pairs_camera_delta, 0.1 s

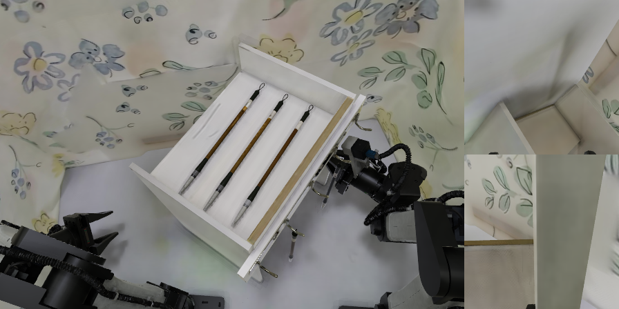R 213 -3 765, -76 -52 39, 64 -71 29, 11. L -296 169 793, 62 -22 75, -20 -97 -11, 51. Camera 853, -12 -45 -88

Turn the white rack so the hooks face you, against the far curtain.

R: position x=+15 y=+7 z=-14 rotation rx=+3.6 ry=+6.1 rz=+12.2 grip=-11 | L: position x=-7 y=+6 z=-12 rotation rx=+1.3 ry=-2.3 rz=-0.7 grip=+1
